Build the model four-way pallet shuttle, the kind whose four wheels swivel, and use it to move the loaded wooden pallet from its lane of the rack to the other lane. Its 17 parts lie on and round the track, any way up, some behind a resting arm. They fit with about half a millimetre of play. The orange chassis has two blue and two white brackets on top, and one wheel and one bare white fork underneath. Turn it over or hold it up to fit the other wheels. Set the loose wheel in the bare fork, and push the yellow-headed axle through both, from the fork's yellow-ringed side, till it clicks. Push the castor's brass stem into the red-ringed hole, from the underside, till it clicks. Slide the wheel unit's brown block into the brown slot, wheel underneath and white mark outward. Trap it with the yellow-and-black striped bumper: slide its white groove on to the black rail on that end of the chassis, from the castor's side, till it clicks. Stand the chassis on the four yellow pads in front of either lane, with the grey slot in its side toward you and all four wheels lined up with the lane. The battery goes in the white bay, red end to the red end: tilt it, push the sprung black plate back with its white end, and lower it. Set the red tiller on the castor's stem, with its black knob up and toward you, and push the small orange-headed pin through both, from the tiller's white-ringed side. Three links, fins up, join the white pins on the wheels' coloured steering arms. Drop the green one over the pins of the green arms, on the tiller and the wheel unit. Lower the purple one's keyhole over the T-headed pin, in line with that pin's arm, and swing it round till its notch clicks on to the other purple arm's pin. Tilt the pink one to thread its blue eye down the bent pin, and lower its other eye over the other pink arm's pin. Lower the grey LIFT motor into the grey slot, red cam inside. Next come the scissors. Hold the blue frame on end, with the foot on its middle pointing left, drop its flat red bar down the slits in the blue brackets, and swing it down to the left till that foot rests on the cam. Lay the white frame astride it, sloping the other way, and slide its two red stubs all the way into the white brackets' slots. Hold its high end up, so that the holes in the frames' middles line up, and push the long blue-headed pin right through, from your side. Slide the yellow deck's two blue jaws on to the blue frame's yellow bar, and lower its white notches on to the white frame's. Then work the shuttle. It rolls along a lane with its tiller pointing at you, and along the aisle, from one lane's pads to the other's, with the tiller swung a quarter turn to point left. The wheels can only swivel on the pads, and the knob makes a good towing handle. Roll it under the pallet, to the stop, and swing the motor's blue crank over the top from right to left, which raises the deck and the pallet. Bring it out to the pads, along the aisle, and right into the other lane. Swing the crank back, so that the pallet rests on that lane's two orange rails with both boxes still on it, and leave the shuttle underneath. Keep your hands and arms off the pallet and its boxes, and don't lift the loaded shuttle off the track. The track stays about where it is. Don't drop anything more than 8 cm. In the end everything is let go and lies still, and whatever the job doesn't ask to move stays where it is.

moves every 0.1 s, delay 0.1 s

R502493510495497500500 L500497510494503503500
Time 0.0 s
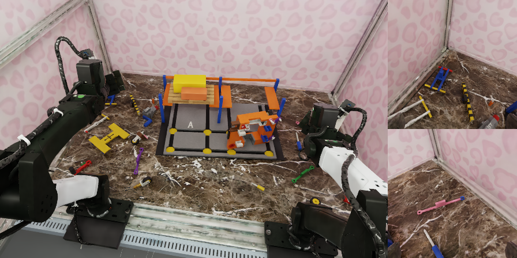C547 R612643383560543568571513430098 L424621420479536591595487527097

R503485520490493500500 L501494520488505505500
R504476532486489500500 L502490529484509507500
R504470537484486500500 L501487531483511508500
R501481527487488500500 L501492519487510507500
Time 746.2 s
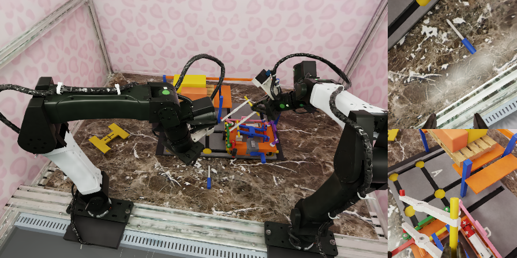C547 R553639402436563543560506580007 L499645352516598513573497432036

R522503495476519506495 L520529515521469498500
R521505494476519506495 L519529514522470497500
R521506494476519506495 L518528512524471494500
R521508494476520506495 L517527511525472493500
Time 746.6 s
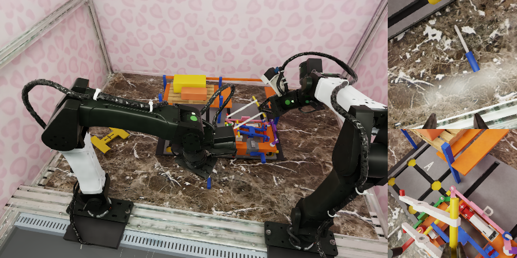C547 R559640402440569541572525564007 L506656351507596527587508452036

R521509493477520506495 L515525509527473490500
R521510492477520506495 L515524508528474488500
R514506493483514505495 L509512511523481489500
R514505493484514505495 L508510511522483488500
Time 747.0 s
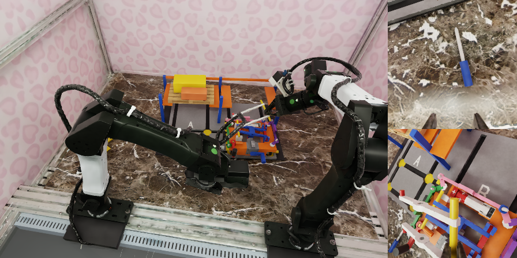C547 R565644401444574537581540543007 L511667348502590544596511473036

R513505493485513504495 L507507511522485487500
R513504494486513504495 L505508511521487489500
R514504495485513504495 L503508508520490491500
R513504494486513504495 L502503510518492491500
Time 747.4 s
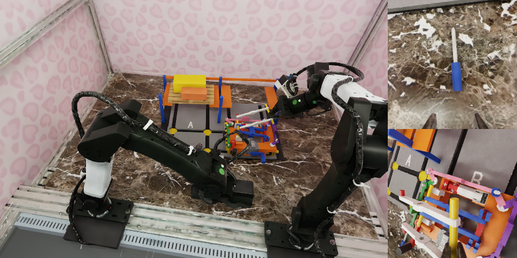C547 R568647400446577534584547527007 L514672346504584554599504486036

R512503494487512504495 L501500511517493492500
R510502493489510503495 L500499511516495493500
R508502494489509503495 L498497513514497496500
R508502494489508503495 L497495513513498497500
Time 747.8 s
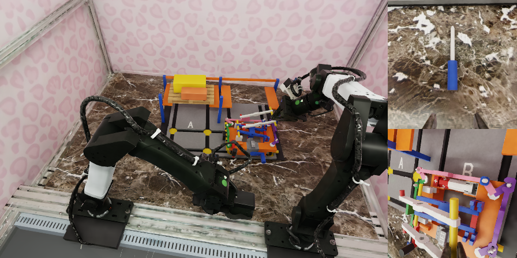C547 R571649399448579532585551512007 L515674345505581559600499493036

R509502495490509503495 L496494514512499498500
R510502494490509503495 L496494514512500499500
R507500494492506502495 L496495513512500500500
R505499495494504502495 L495494513511500500500
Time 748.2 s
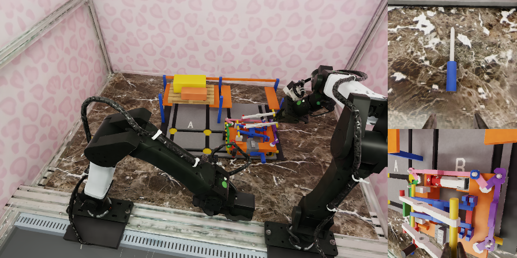C547 R574650398449581530585553502007 L515674345506580560600497494036

R503497496496502501495 L496494511510500500500
R502496497497501501495 L498494510508500500500
R502496497497501501495 L500494507507501499500
R502496497 L500496505505501500500
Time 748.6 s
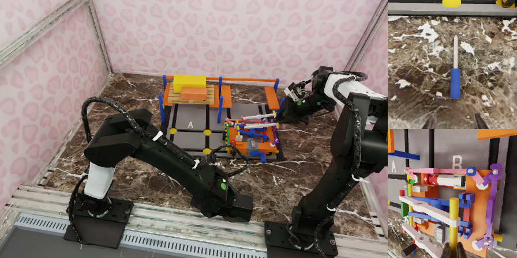C547 R574651397449581529585553499007 L514674347506576565600498494036

R502497498 L500497503
R501498498 L501498501
R500500498
hold
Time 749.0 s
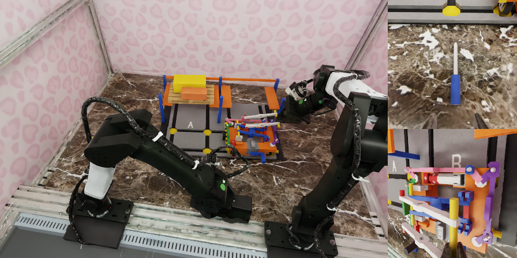C547 R575650397449582528584554497007 L514673348506573568600498494036

hold
hold
hold
L501507508
L502513515499499501500
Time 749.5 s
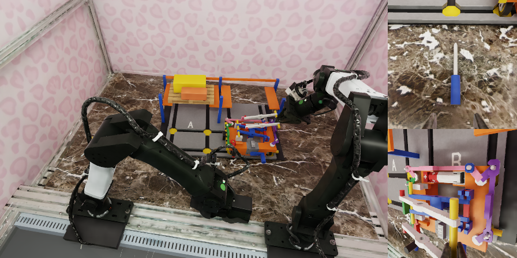C547 R575650397449582527584554497007 L514673348506573568600498493036

L502515516
L501517517
L501517513
L502515511
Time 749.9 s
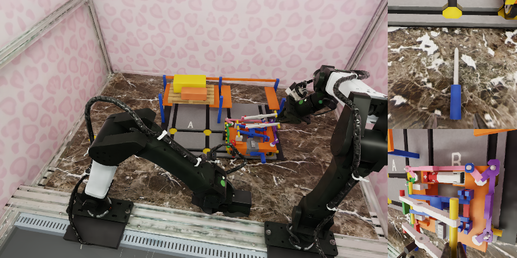C547 R575650397449582527584554497007 L514676353505573568600498495036

L503512509
L503510508
L502510507
L501511507
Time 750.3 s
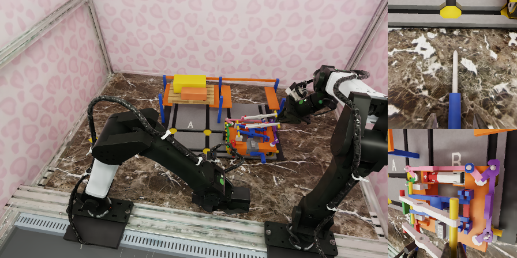C547 R575650397449582527584554497007 L515679355505573568600498494036

L500510507
L500510507
L500509507
L500508505
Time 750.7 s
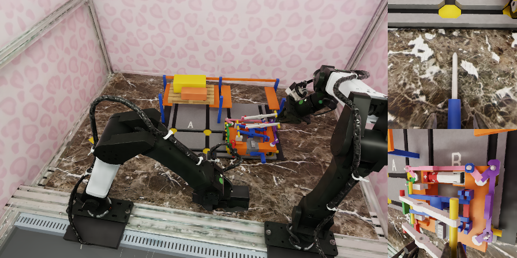C547 R575650397449582527584554497007 L515681357505573568600498494036

L500507504
L500505502
L499505502
L499505502
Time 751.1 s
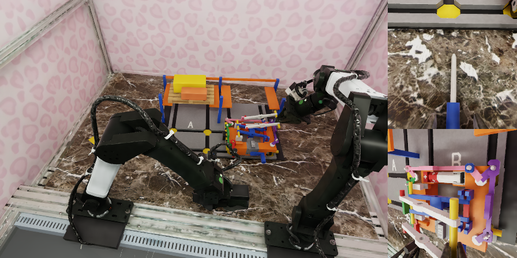C547 R575650397449582527584554497007 L516682357506573568600498494036

L498505502
L498504502
L499503500
hold
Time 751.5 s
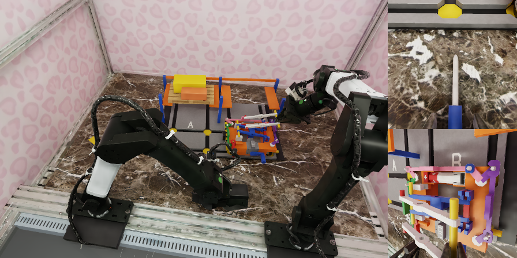C547 R575650397449582527584554497007 L515682358505573568600498494036

hold
hold
hold
L500500499499500500464
L500500499499500500464
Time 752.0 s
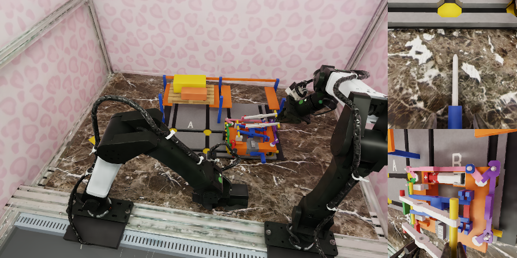C547 R575650397449581527584554497007 L515683358505573568600498494025

L500500500499500500486
L500500500499500500489
L500500500499500500489
L500500500499500500489
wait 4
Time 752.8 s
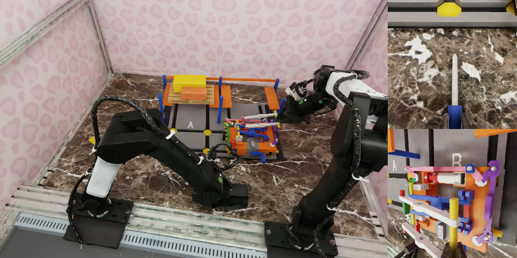C547 R575650397449581527584554497007 L515683358505574568600499493012

R498505500 L501488498
R497510500500499500495 L501477498500501500490
R497513500 L505466500
R498515499 L510456503
R498510500 L516450505504501497490
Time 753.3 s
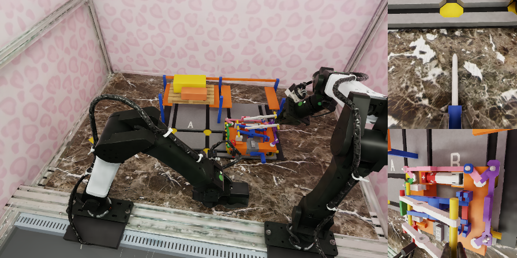C547 R575652397449581527584554497007 L515680358504575566600501493012

R499507500 L516449506505501497490
R499504501 L514450506506502499490
R499503500 L512449507506502499490
R498503499 L511447509507502499490
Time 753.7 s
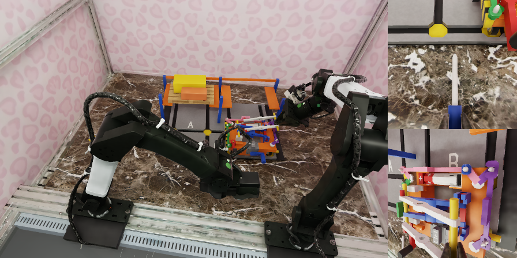C547 R575653397449581528584554498007 L521669358506575565600499492012

R498503499 L509446510508502499490
R499503499 L513450513509502498490
R499503499 L518454515511503498490
R499502499 L525464519513503497490
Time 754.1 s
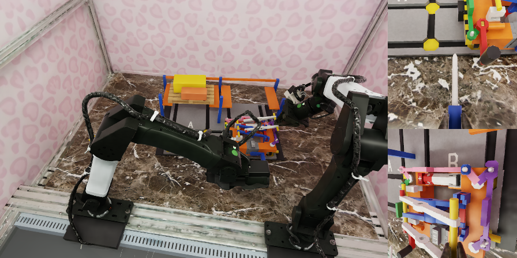C547 R575654397449581528584554497007 L526659359508575566600498490012

L530474520514504498490
L533485521515504500490
L532490520515503500490
L528488517513502498490
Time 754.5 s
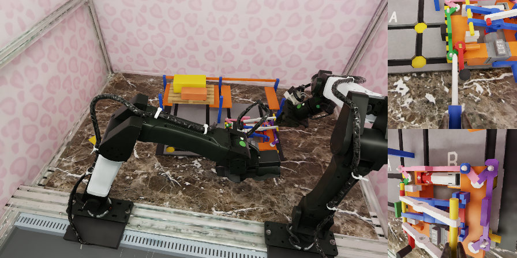C547 R575654397449581527584554497007 L533654364511571570599499486012

L525484516513502497490
L523483515512501496490
L521484514512501496490
L519486513511500497490
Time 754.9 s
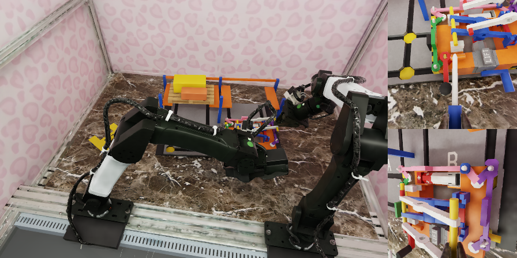C547 R575654397449581527584554497007 L539655367512567573599500483012

L515486511510500497490
L515485510510499496490
L514485510510499496490
L515485510510499496490
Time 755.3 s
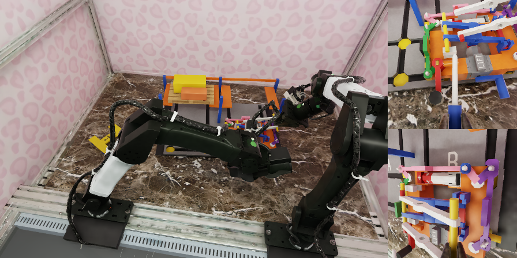C547 R574654397449581527584554497007 L542655369513565575598501482012

L515486510510499496490
L511485509509499496490
L509485508509499496490
L507484506508498496490
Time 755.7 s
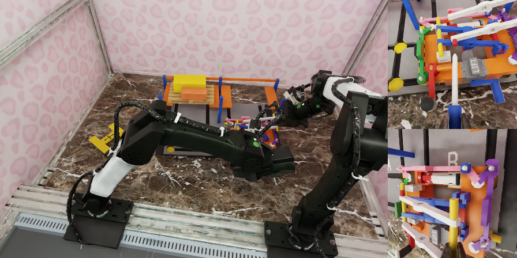C547 R574654397449581527584554497007 L545655370514564576598501481012

L507485506508498496490
L506485506508498496490
L505486505508498497490
L505488504507498497490
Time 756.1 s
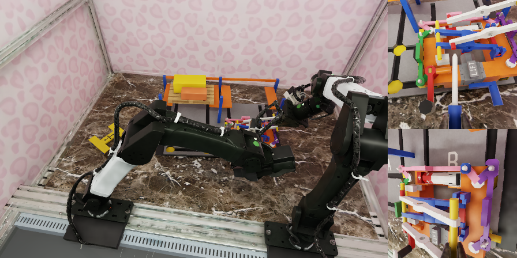C547 R574654397449581527584554497007 L545654371514562577598501481012

L504491503505499498490
L501495502503499498490
L500498501
hold
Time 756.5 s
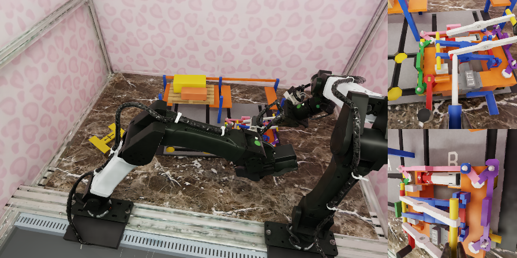C547 R574654397449581527584554497007 L546651372514558580599499483012

hold
hold
hold
L499501499
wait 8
R501502500
R503504501
R502506501
R502508501
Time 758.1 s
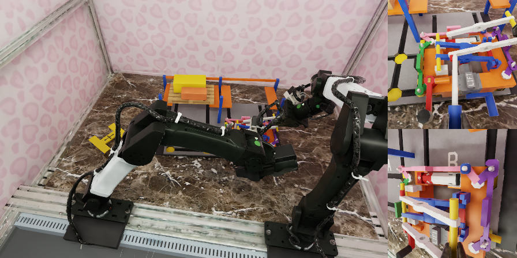C547 R574654397449581527584554497007 L547651372514557581599499483012

R502508500
R502507501
R502507501
R502507501
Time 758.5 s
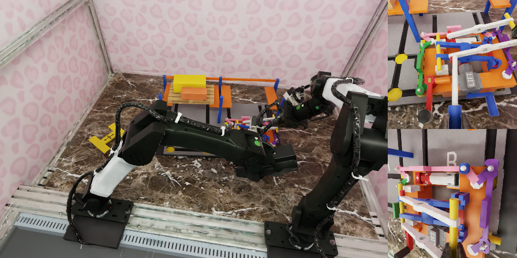C547 R574655397449581528584554498007 L546651372514557581599499483012

R502507500
R502507500
R502506500
R502507500
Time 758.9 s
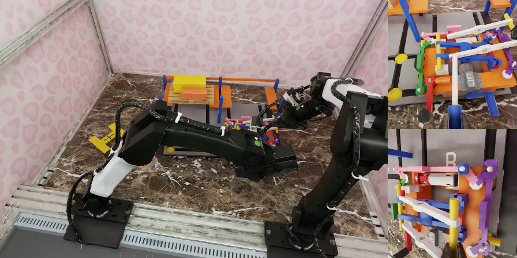C547 R574656397449581528584554498007 L546651372514557581599499483012

R502507500
R502507500
R502507500
R502507500
